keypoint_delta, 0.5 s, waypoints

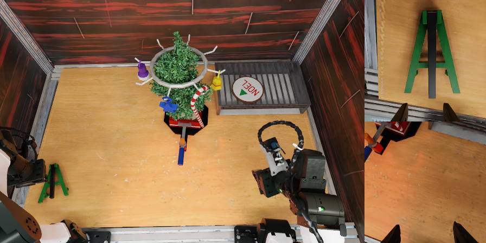R 229 711 203, -21 80 56, 94 1 35, 58. L -494 820 201, -3 100 -5, 97 5 25, 35. Camera 924, -1 89 46, 100 2 0

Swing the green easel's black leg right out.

R500491500493492509502490513 L502505494508497485517501486
